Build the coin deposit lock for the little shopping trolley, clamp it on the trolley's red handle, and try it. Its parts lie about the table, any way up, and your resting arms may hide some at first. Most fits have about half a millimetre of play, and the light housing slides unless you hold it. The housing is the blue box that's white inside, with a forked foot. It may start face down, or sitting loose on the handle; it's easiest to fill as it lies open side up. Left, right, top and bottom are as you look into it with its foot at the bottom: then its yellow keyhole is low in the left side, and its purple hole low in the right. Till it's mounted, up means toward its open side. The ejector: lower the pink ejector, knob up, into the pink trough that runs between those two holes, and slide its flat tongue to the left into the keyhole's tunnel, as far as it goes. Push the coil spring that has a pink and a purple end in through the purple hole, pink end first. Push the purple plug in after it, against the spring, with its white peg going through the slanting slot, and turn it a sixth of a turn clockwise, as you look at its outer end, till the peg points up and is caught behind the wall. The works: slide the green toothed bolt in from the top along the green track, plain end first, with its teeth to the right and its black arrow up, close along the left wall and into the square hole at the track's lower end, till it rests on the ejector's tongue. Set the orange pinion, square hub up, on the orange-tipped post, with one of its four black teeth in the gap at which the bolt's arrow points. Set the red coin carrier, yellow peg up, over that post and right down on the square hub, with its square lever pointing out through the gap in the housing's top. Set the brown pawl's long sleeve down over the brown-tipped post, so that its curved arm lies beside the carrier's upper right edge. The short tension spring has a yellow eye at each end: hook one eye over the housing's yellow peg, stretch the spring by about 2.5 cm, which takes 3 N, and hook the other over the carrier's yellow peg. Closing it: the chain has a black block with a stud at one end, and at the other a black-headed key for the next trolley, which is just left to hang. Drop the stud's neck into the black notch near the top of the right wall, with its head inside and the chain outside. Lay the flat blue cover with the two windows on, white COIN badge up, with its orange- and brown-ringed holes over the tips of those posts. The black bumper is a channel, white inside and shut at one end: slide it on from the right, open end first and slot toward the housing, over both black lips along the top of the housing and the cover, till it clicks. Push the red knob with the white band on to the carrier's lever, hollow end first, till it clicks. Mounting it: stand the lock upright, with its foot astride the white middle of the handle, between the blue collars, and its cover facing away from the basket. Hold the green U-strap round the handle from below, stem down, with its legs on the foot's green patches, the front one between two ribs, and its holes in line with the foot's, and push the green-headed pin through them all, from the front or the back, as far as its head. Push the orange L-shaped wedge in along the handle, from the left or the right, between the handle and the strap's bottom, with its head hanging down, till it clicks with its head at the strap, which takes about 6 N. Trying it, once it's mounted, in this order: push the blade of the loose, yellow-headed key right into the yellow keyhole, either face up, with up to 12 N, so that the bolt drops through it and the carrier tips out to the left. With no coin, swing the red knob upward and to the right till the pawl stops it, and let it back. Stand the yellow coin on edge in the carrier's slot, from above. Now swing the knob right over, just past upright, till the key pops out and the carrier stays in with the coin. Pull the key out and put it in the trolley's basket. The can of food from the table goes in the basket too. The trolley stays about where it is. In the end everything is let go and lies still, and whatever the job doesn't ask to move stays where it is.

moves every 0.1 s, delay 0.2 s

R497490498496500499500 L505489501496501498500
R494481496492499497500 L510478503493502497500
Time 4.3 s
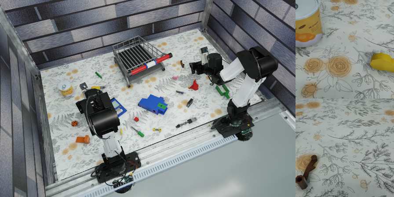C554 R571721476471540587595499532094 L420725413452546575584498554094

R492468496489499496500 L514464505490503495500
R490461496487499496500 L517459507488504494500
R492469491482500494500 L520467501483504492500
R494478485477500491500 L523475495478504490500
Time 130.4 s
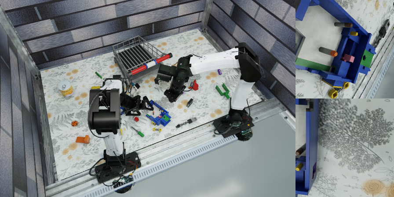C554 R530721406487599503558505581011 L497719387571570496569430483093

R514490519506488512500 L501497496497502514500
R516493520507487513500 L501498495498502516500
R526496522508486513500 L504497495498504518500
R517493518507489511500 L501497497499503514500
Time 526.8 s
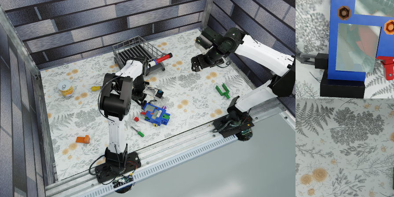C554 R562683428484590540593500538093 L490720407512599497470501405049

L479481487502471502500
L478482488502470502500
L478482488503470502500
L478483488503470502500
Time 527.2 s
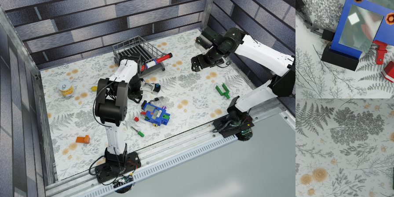C554 R562683428484590540593500538093 L485714405512599503496504400049

L479483488504470501500
L479483488504470501500
L479484488504470501500
L479484489504470500500
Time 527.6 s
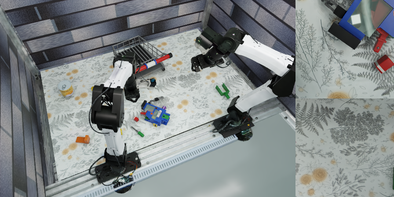C554 R562683428484590540593500538093 L480709402510599510524507403049

L479484488504470500500
R486504494498495499500 L480486489504472500500
R473508488495490497500 L482487489504475500500
R466511486493488496500 L485490490503478500500
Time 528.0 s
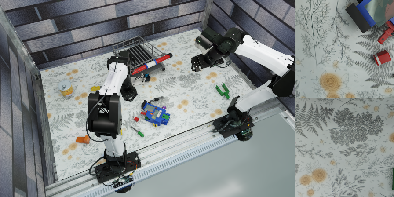C554 R561683428484590540592499539093 L475704400507598516549510413049

R462511485492487496500 L485491490503479500500
R461510482492486497500 L485491490504479500500
R461509480492486497500 L485490490504480500500
R461512478491485497500 L485489490504480500500
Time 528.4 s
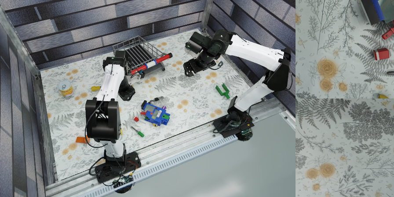C554 R551687423486593533586495551093 L471701398505598518565510425049

R461513477491485496500 L485490491504480500500
R462514476491485496500 L484490491505479500500
R461515474491485496500 L485490491505479500500
R463516474490485496500 L485490491505480500500
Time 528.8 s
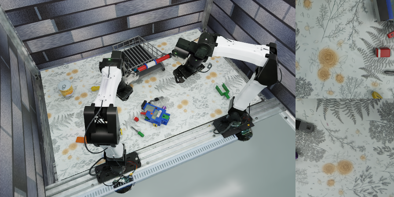C554 R539692417487596524577494564093 L468698395503598522578511438049

R463516473490485495500 L485491491505480500500
R474511480492489497500 L488494493504485500500
R475512478492489496500 L488494493504485500500
R476513475492488495500 L488494492504484500500
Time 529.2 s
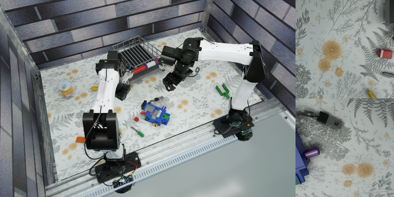C554 R527698411489598517567495574093 L465695393501597526587511453049

R469516470491486494500 L486492491505482500500
R479515475492489494500 L488493493504485500500
R482517475491489493500 L488493493504485500500
R482516474491488493500 L487494493504484500500
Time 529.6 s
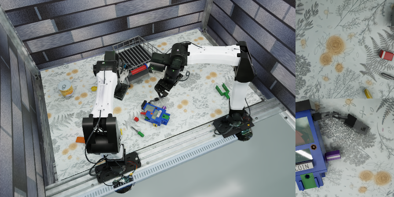C554 R518702404491599511558496581093 L463692392499596528593511465049

R475519469491486492500 L486491492506482500500
R483517474492489493500 L488492493506485501500
R490525478493491493500 L487491492506484500500
R496529483493493494500 L487493492505482500500
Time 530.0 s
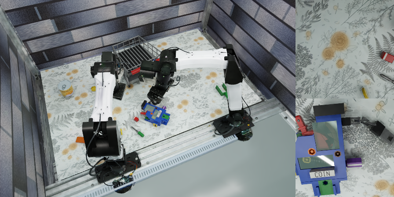C554 R509707397494600506548498588093 L461690390497595530597509479049

R495532484494494494500 L486493491505481500500
R497527486494495494500 L485490490507478499500
R500519489495497495500 L482488489508476498500
R503510493496498497500 L485491491506481499500
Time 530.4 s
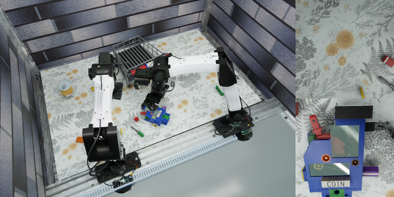C554 R507714394498600504544498590093 L459688388495594533600508494049

R504506494496499497500 L486492491506481499500
R505506495496499497500 L487493492506482500500
R505505494496499497500 L486491492507482500500
R505505495497499497500 L488493494506486501500
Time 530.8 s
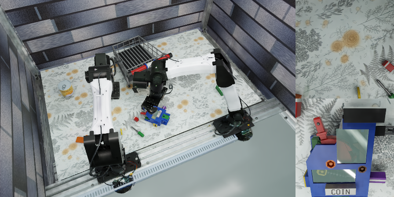C554 R507715394498600503543499590093 L456686386492593535599504512049

R504505497498499497500 L489494494505487501500
R503504498 L489495495504487501500
R502503499 L488494494505486500500
R502502500 L488492494506486500500
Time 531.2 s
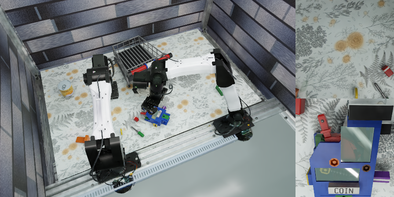C554 R507716393498600500542500591093 L454684384490592537597501524049

L489491494506487501500
L492493496505491502500
L493494498505494503500
L493495500504496503500
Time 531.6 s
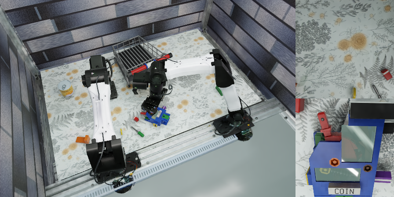C554 R507717392499600500542500591093 L453683382488592537594499534049

L493495500504497503500
L493496500504497503500
L493496500504497503500
L494496501503498503500
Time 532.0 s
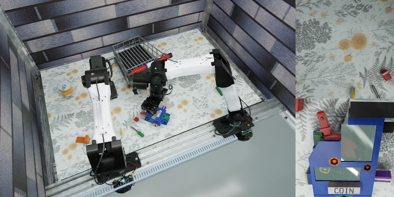C554 R508717392500600500542500591093 L452683382487592538594498535049

L496498502502498503500
L497501503
L499501502
hold
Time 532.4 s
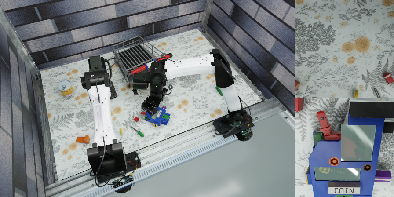C554 R508717392500600500542500591093 L451682382484590540593500538049

hold
hold
hold
hold
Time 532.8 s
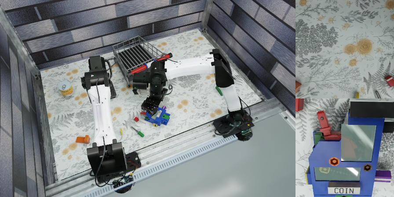C554 R508717392500600500542500591093 L451682382483590540592500538049

R495513500500500502500
R492524500500500504500
R491525500500501504500
R489523500500501505500
R488519500500501505500
R491518500500500504500
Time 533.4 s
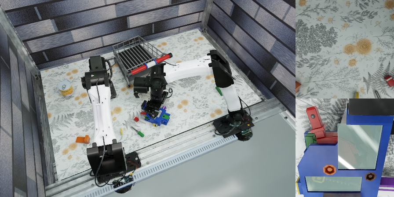C554 R508724392501600500542500591093 L451682382483590540592500538049

R493516500500501503500
R493511500500501503500
R495508500
R495507500500500502500
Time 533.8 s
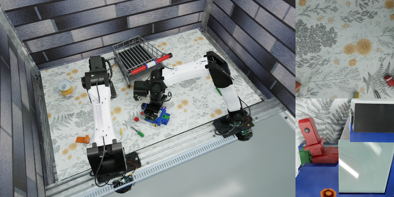C554 R508730392501600500542500591093 L451682382483590540592500538049

R498507499
R498507499
R500508499500500500500
R499507499
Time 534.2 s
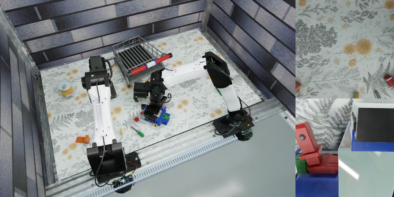C554 R508732392501600500542500591093 L451682382483590540592500538049

R498505499
R498503500
R498501500
R498501499
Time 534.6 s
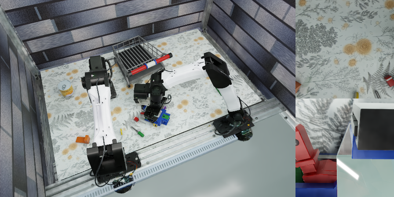C554 R508734392500600500542500591093 L451682382483590540592500538049

R498501499
R498501499
hold
R499501499500500500473
R500500500500500500473
R500500500500501500484
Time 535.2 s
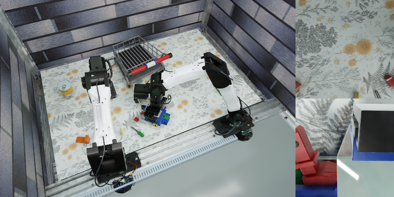C554 R508734392500600500542500591081 L451682382483590540592500538049

R500500500500501500485
R500500500500500500485
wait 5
R500485500
R500470500
R500465500
R497453500
R497445500
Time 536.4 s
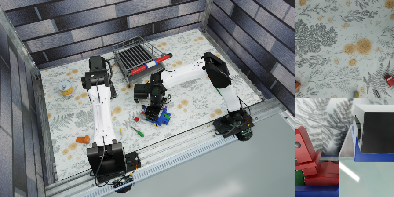C554 R509732392502600500542499591081 L451682382483590540592500538049

R499439500500500503490
R498436505503500508490
R498436509506499512490
R496442514510498517490 L508495512501502493500
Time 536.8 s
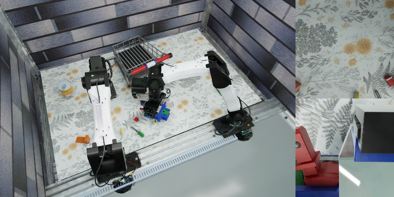C554 R507721392502600500542500591081 L451682382483590540592500538049

R492445520513498521490 L516489524501503487500
R489453520513498521490 L517487528502503486500
R487459522515498522490 L521486533503503483500
R484461525517499524490 L525490534503503480500
